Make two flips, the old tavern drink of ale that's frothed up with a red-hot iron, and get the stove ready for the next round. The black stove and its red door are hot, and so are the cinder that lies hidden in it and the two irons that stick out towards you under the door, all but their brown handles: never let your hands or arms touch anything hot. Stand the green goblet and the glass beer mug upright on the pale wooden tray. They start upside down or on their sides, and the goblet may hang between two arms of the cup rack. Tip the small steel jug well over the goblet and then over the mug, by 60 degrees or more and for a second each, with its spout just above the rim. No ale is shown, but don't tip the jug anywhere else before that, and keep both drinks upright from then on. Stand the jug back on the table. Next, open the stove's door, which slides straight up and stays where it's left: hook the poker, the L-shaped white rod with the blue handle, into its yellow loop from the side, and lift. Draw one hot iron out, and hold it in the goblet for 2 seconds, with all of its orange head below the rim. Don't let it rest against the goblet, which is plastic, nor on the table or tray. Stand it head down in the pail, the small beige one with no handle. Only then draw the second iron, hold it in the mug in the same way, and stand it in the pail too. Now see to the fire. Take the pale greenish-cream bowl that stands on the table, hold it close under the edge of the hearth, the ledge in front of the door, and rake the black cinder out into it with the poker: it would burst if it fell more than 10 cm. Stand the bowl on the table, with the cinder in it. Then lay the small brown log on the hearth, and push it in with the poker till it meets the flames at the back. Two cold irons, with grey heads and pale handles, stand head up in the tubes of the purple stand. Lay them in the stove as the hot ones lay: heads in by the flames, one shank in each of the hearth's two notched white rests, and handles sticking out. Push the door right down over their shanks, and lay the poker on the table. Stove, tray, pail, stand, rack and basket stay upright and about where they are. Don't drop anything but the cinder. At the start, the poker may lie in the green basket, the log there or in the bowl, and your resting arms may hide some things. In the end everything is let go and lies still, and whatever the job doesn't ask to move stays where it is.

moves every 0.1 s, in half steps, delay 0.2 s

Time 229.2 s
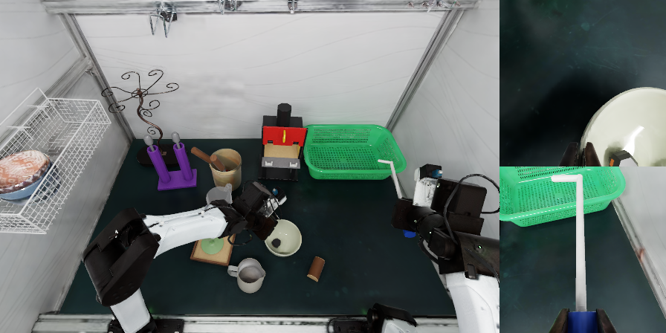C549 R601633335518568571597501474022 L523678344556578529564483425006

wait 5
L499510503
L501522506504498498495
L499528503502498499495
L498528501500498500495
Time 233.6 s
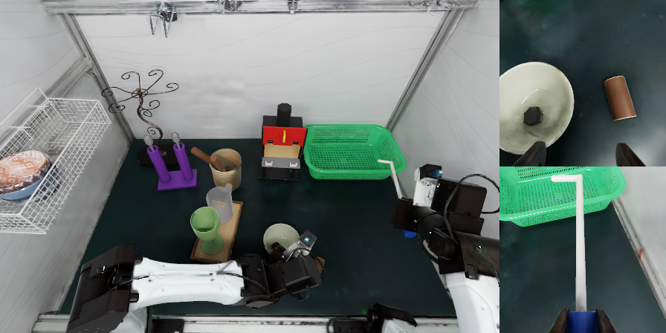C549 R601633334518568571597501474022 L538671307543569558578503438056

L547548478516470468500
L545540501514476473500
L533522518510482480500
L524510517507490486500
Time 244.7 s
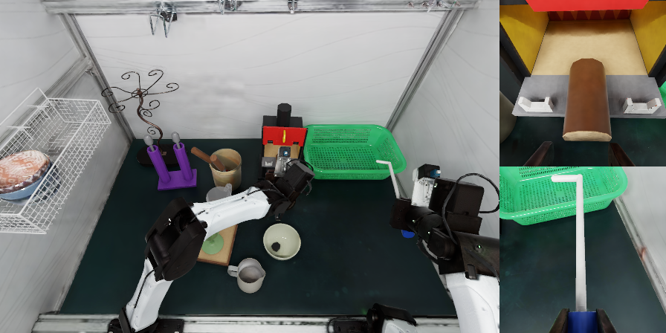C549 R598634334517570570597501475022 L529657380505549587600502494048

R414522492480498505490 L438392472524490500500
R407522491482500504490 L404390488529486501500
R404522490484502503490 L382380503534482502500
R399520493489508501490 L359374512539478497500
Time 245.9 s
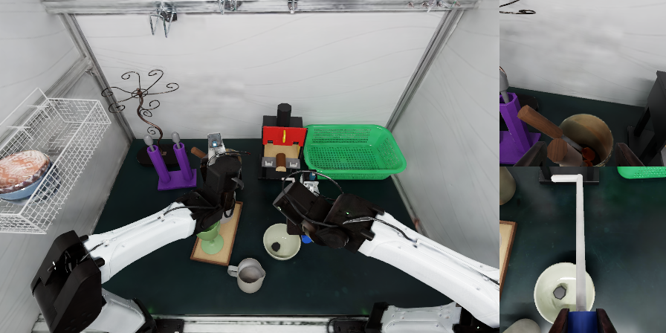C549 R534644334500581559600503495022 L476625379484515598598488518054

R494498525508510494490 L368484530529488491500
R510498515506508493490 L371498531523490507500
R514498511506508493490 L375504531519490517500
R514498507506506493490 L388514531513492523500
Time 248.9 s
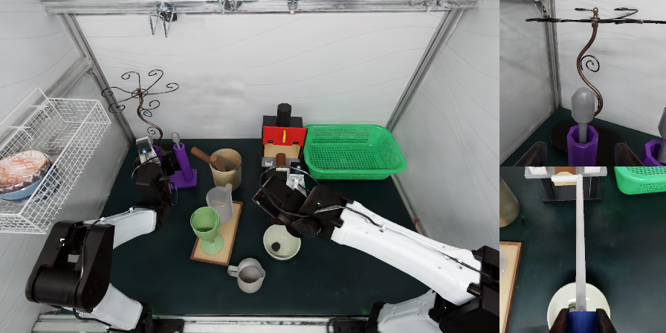C549 R532642341507577563599501488022 L423638391461499592592497539054

R485504514497494504490
R485506516497494504490
R487506515497494504490
R487508515496494502490
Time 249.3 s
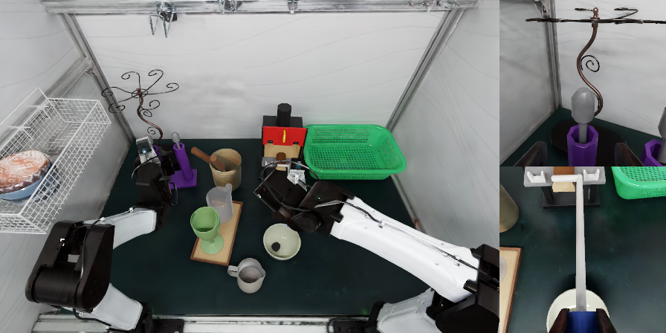C549 R532642344507577564599501488022 L423638391461499592592497539054

R487508515496494502490
R487508515496494502490
R488508512496494502490
R488508512496494502490
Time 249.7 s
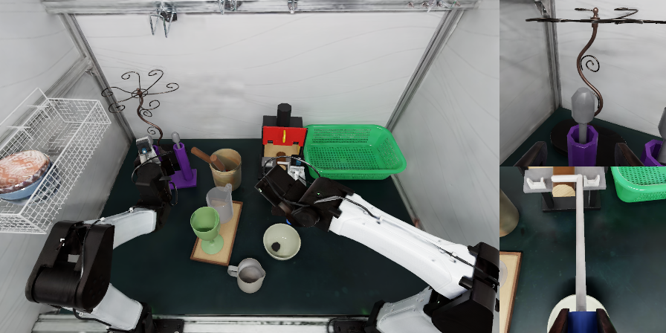C549 R532642346507577564599501488022 L423638391461499592592497539054

R487508515496492502490
R487508515496492502490
R487508515496492502490
R485508516496492502490
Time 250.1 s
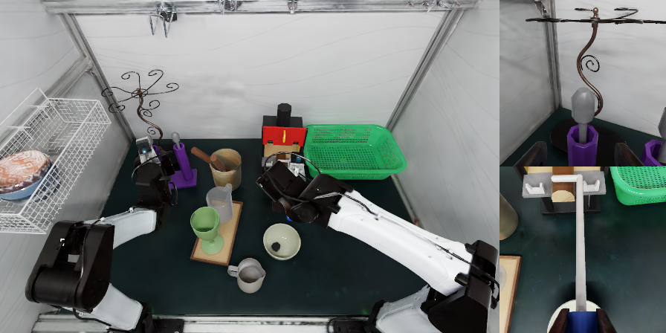C549 R532642349507577564599501488022 L423638391461499592592497539054

R486508513496494502490
R487508515497494504490
R487508515497492504490
R487508515496492502490
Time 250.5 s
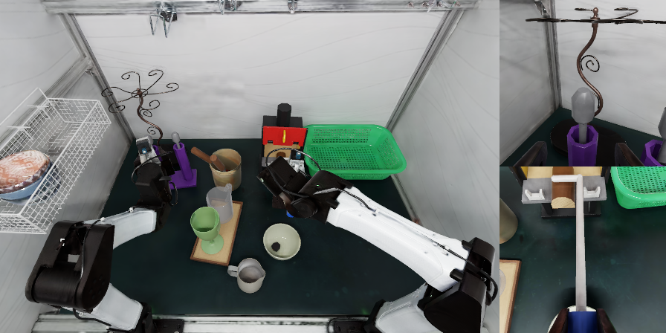C549 R532642351507577564599501488022 L423638391461499592592497539054

R485508516498492501490
R484508517498492501490
R485508516497494504490
R485508516497494504490
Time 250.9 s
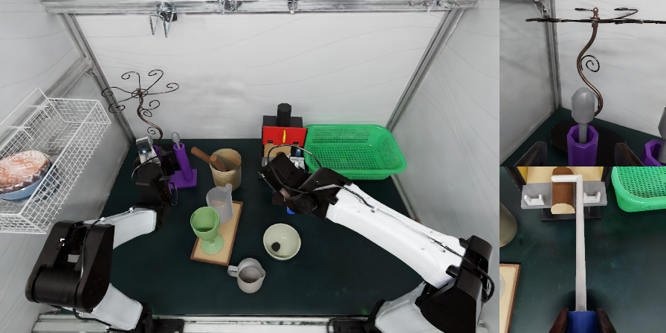C549 R533642354507577564599501488022 L423638391461499592592497539054

R486508518497494504490
R485508516496492502490
R486508518496492502490
R486510518496492502490
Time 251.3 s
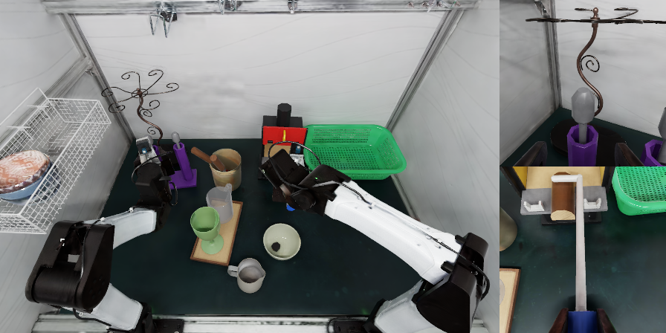C549 R533642356507577564599501487022 L423638391461499592592497539054

R485510516497492504490
R485510516497492504490
R485510516496492502490
R485510516496492502490
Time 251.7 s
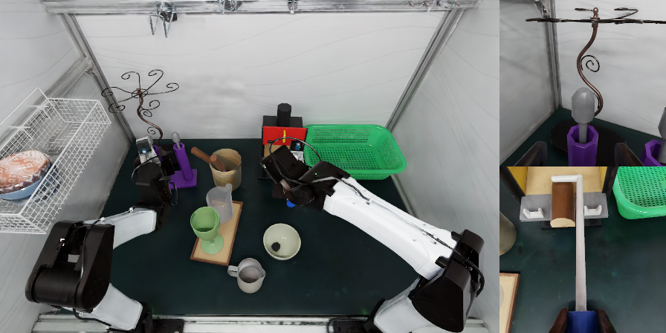C549 R533642359507577564599501488022 L423638391461499592592497539054

R486510518496494502490
R486510518497494504490
R485506516497492504490
R486504518499492503490
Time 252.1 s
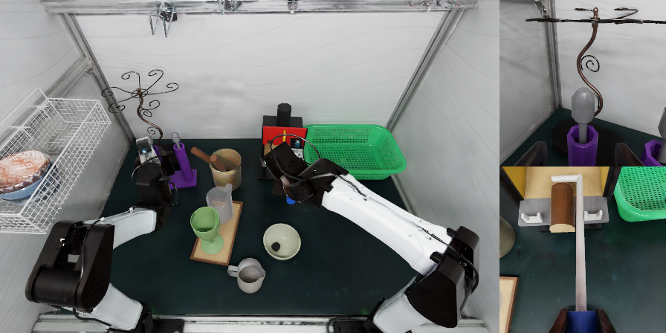C549 R533643362508577563599500487022 L423638391461499592592497539054

R483502521500492504490
R483502519500494504490
R483504521500494504490
R483502521500492504490
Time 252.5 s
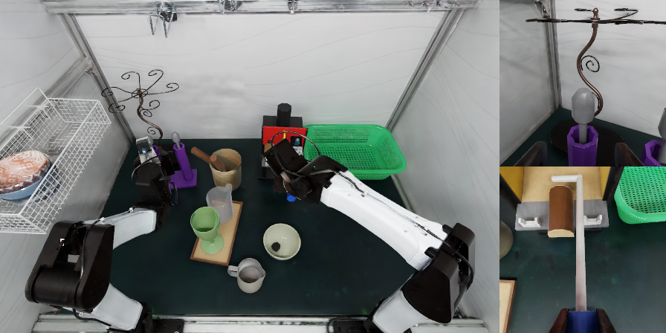C549 R534643364508577563599500488022 L423638391461499592592497539054

R485502520500492504490
R483502521500492504490
R483502521502492504490
R481502520502494504490
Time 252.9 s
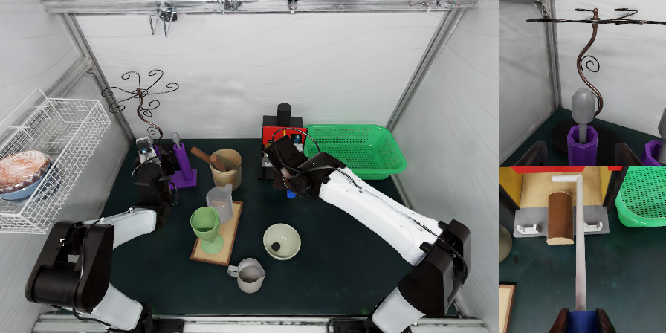C549 R534643366508578563599500488022 L423638391461499592592497539054

R483504521500494504490
R484502523500494504490
R486502522500494504490
R484502517500492504490
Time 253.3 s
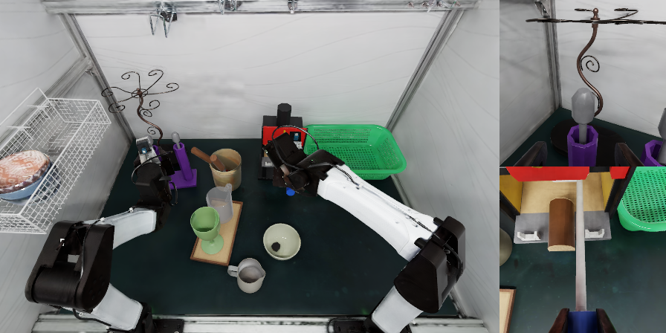C549 R534643369508577563599500488022 L423638391461499592592497539054

R482502509500492504490
R481502507501492506490
R483502506503494505490
R483502506503494505490
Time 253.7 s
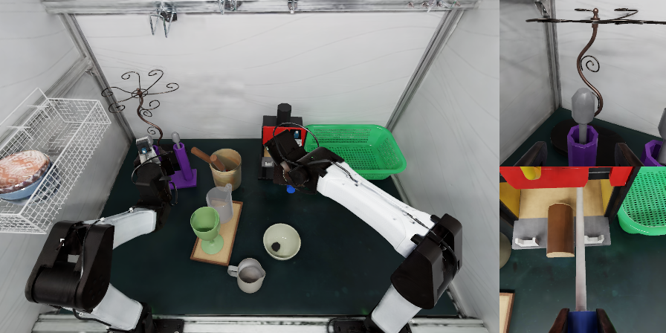C549 R534643370508578563599500488022 L423638391461499592592497539054

R485504505500494504490
R487504502499494503490
R491506500
R494506501
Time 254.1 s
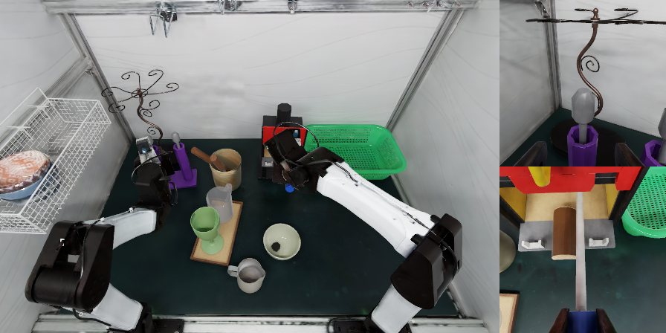C549 R533643371505577563599502490022 L423638391461499592592497539054

R496506500
R499506498
R501504497
hold
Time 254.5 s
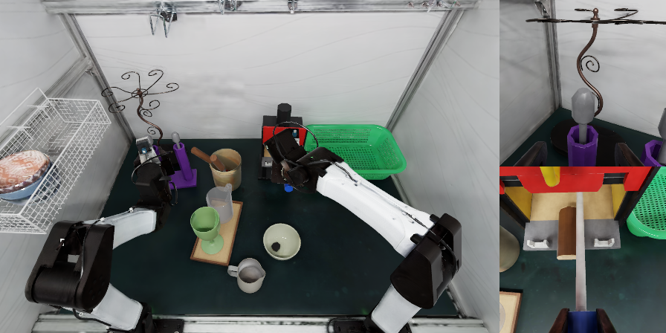C549 R532643371504577563600502491022 L423638391461499592592497539054

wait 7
R506490490499502498490
R510478480498504496490
R511468466
R509454458
R503450441504504500490
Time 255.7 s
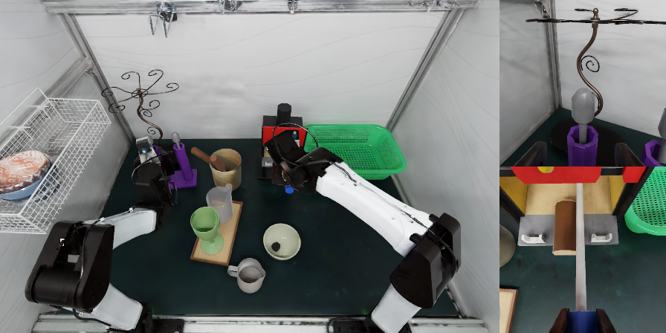C549 R533645369506579561600499491022 L423637391461499592592497539054

R505448427508506503490
R507456412509508505490
R512472404508508503490
R514484403504508500490
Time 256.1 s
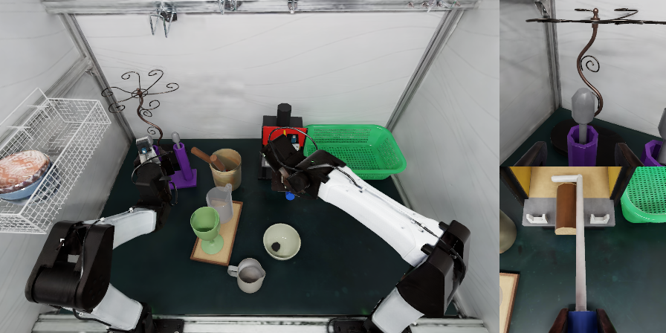C549 R532640360506579561600499492022 L423637391461499592592497539054

R511486406504508500490
R504488429506508504490
R498490450508506507490
R503506474508506507490
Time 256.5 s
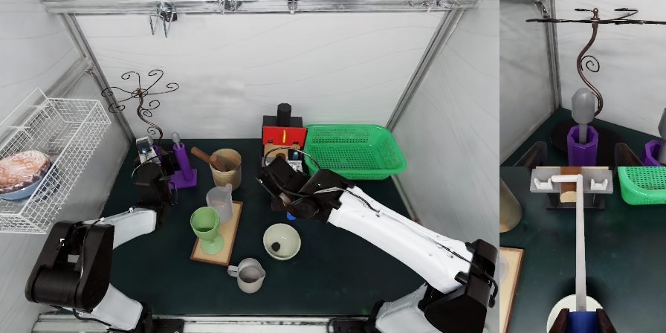C549 R530640345504579561600500493022 L423637391461499592592497539054

R507518488507506506490
R509520496505506502490
R505512497507504501490
R503498501508504503490
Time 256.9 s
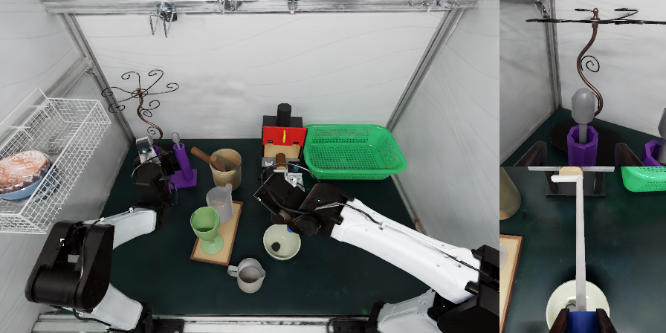C549 R531646341505580560600499493022 L423637391461499592592497539054

R503490501508504503490
R503482501509504505490
R503480501509504505490
R504482500508504503490
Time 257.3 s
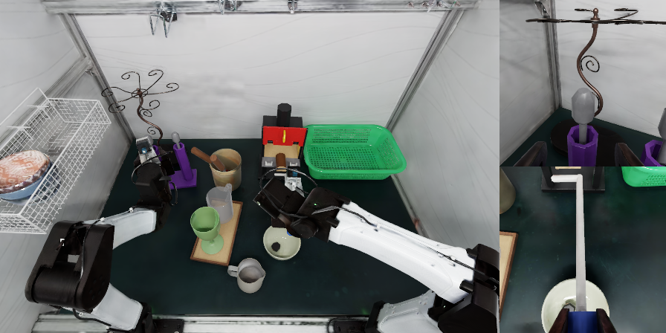C549 R531648341506580560600499492022 L423637391461499592592497539054

R504482500508504503490
R504484500506502504490
R504488500
R502494499
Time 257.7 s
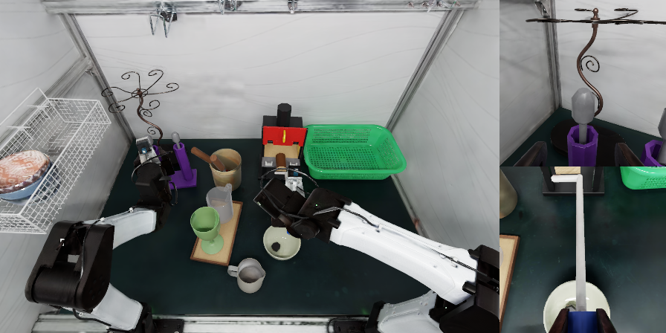C549 R531646341505578562600500491022 L423638391461499592592497539054

hold
hold
hold
hold
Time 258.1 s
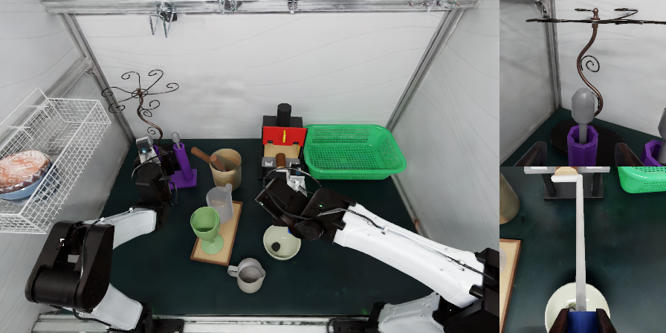C549 R532645341505578563600501491022 L423638391461499592592497539054

R500504500
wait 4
R496502506
R494500510
R492500515499502498490
R492500520
R491498524
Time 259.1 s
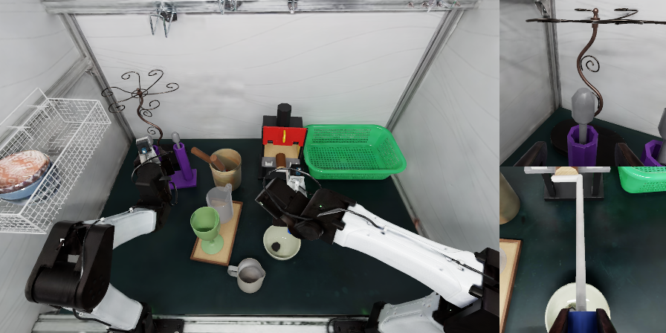C549 R531645341505578563600501491022 L423638391461499592592497539054

R496494524
R498492523
R499492525
R497494526
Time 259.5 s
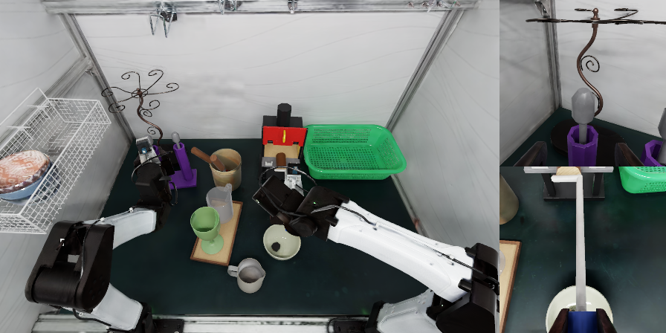C549 R531646343506578563600500490022 L423638391461499592592497539054

R496494524
R494494525
R494494525
R493494523
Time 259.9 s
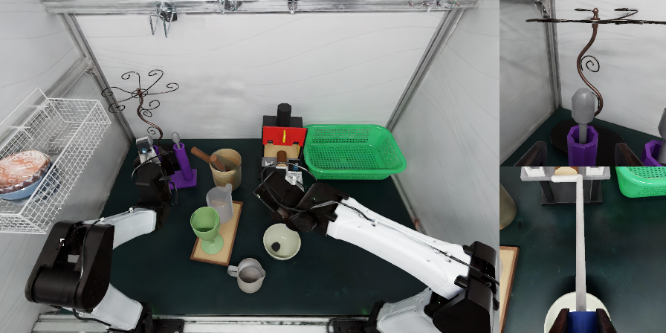C549 R531646345507577563599500489022 L423638391461499592592497539054

R493496523
R491496524
R491496524
R492494526
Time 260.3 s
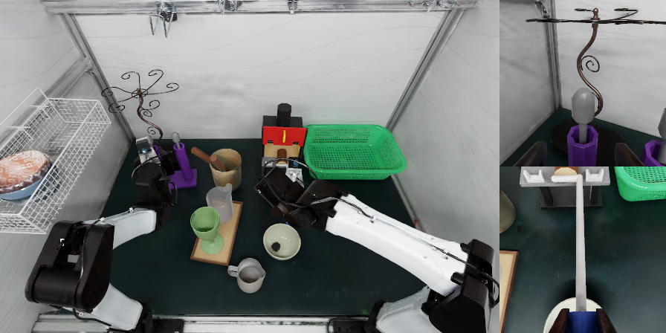C549 R532646348507577563599499489022 L423638391461499592592497539054

R492494526
R491494524
R491496524
R492496526
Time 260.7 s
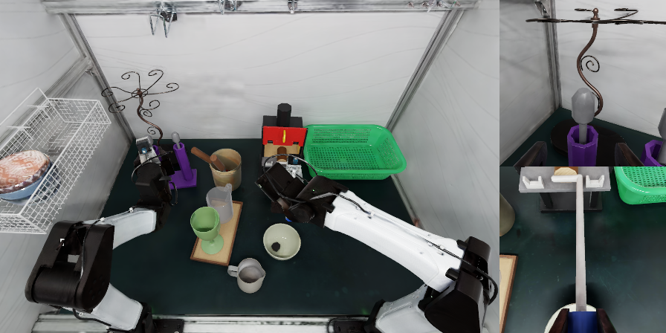C549 R532645350507577563599499489022 L423638391461499592592497539054

R492496526
R492496526
R492496526
R492494526
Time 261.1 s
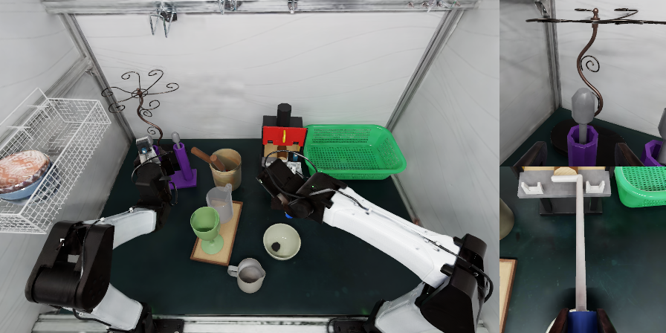C549 R532646353508577563599499489022 L423638391461499592592497539054

R492494526
R491494528
R492496526
R491496527
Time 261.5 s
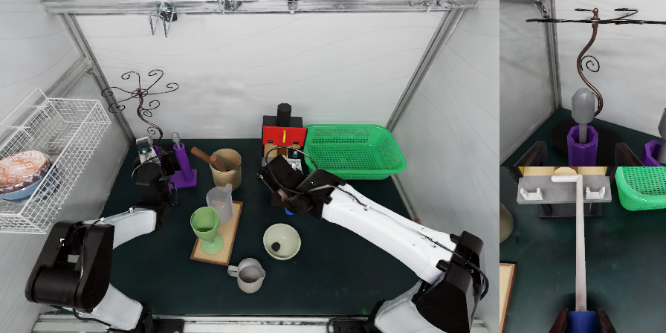C549 R532646355508577563599499489022 L423637391461499592592497539054

R491496527
R491494527
R493494528
R493494528
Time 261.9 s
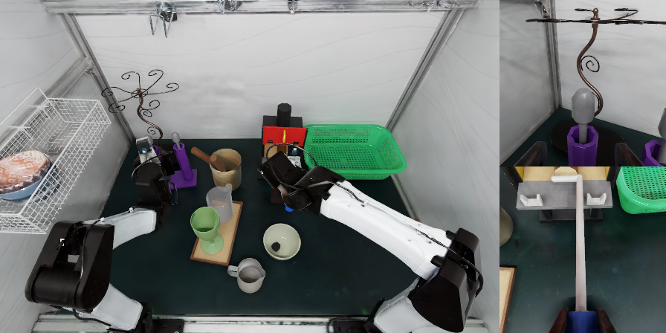C549 R532646358508578563599499489022 L423637391461499592592497539054

R493494528
R491496528
R491496528
R493496528
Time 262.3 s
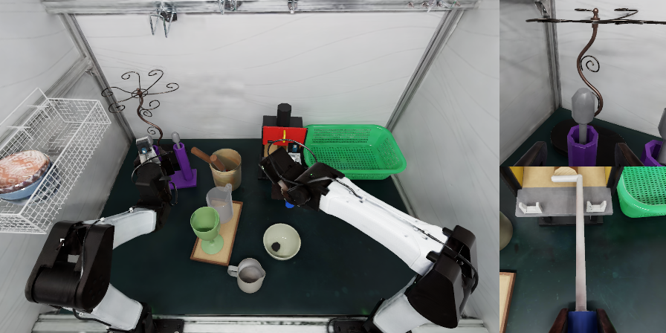C549 R533646360508578563599499489022 L423637391461499592592497539054

R493494528
R493494528
R491494528
R491496528
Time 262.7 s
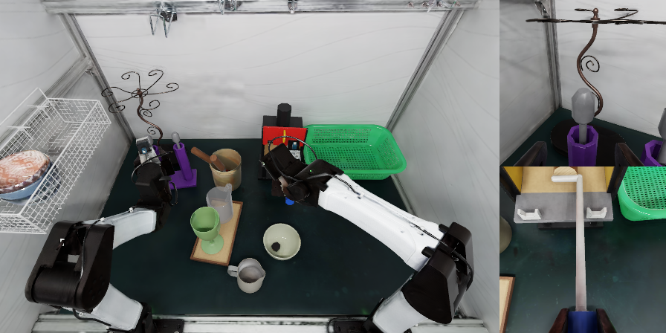C549 R533646363508578563599499489022 L423637391461499592592497539054

R492496530
R493496528
R491494528500496504490
R491494528500496504490
